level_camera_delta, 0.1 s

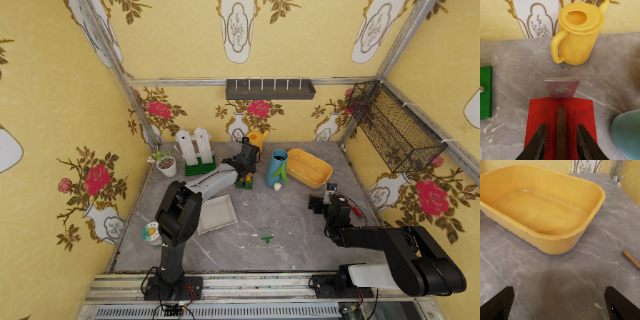R 374 749 400, 11 48 87, 99 -2 -12, 88. L 21 658 545, 8 66 75, 99 0 -11, 29. Camera 802, -1 77 64, 100 1 0

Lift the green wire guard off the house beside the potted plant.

L500505498499500500499
